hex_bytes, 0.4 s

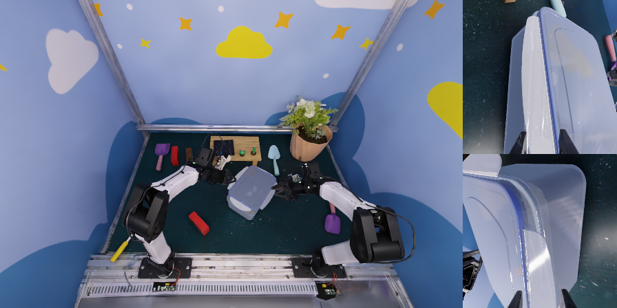R 219 773 414, -73 64 22, 48 72 -50, 27. L 20 755 457, 73 66 16, 66 -63 -41, 24. Camera 880, 2 78 63, 100 -2 0

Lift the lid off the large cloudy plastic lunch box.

7F487182E9E07E681BBFA80C8057F77F3804806CB7
